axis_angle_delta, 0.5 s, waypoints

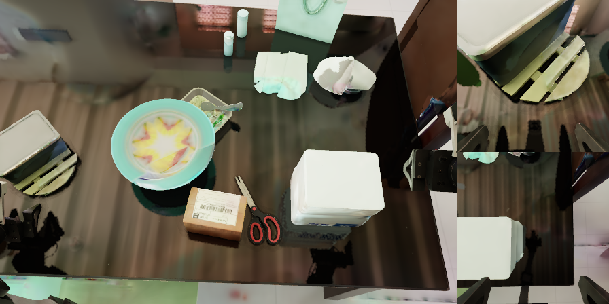R 278 -361 313, 46 -2 -89, -2 -100 1, 92. L 264 518 37, 81 -4 -59, -6 -100 -1, 92. Camera 7 13 903, 44 0 -90, 3 -100 2

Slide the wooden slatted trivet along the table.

left position: 0.8 -0.7 -0.7; rotation: -0.52 -0.59 -0.61 2.9
